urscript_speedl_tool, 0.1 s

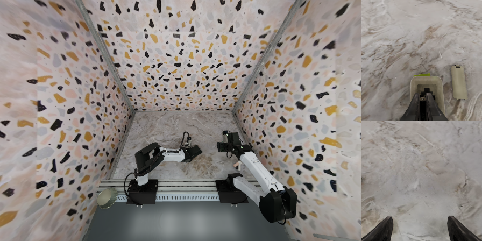R 323 746 391, -4 83 56, 100 1 7, 70. L 60 808 406, 5 67 74, 100 2 -8, 9. Camera 877, 0 75 66, 100 0 0

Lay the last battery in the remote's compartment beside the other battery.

speedl(in_tool([0.000, 0.000, 0.000, 0.00, 0.00, 0.00]), a=5) # right
rq_move(64) # right
speedl(in_tool([0.000, 0.000, 0.000, 0.00, 0.00, 0.00]), a=5) # left
rq_move(242) # left
